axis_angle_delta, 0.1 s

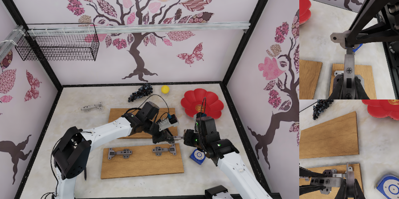R 264 -222 159, 61 26 -75, -6 -93 -37, 11. L 265 -148 142, -12 -79 -60, -98 -2 22, 16. Camera -115 -47 891, 63 -1 -77, -2 -100 -1

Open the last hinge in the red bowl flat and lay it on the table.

right position: 0.3 0.1 0.1; rotation: 0.98 -0.16 -0.15 10.1; gripper: 0.0
left position: 0.2 0.2 -0.3; rotation: -0.98 -0.14 0.11 9.5; gripper: 0.0
